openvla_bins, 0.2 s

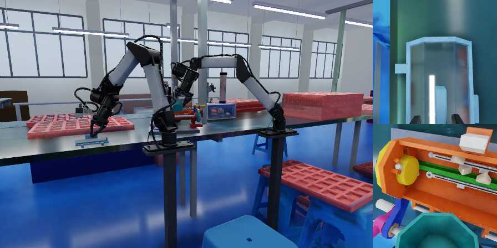R -47 -108 1294, -40 90 15, 87 33 35, 56. L -429 49 1068, -41 90 -15, -43 -5 90, 25. Camera 288, 0 -98 -18

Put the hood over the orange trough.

128 128 127 142 123 127 136 128 128 128 128 128 128 66
